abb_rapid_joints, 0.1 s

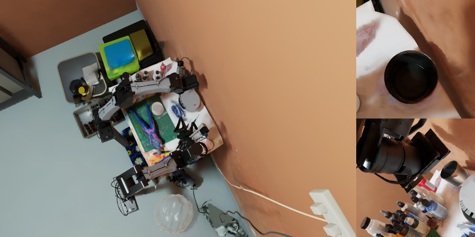R joints 7 105 65 22 -65 32, 432 -7 224, 30 94 -13, 60 -29 -74, 92. L joints -6 129 117 -62 -38 -68, 503 264 135, 27 60 -76, 92 -38 2, 85. Camera 272 -289 1450, 10 25 -96, 93 -36 0
T_ROB_R: MoveAbsJ [6.7,104.7,64.8,22.3,-64.7,32.5], vmax, fine, tool0;
T_ROB_R: g_MoveTo 92.0;
T_ROB_L: MoveAbsJ [-5.7,129.4,117.1,-62.3,-38.3,-68.4], vmax, fine, tool0;
T_ROB_L: g_MoveTo 85.2;

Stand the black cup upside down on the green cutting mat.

T_ROB_R: g_MoveTo 92.2;
T_ROB_L: MoveAbsJ [-5.8,132.0,117.7,-62.3,-41.1,-68.8], vmax, fine, tool0;
T_ROB_L: g_MoveTo 85.6;
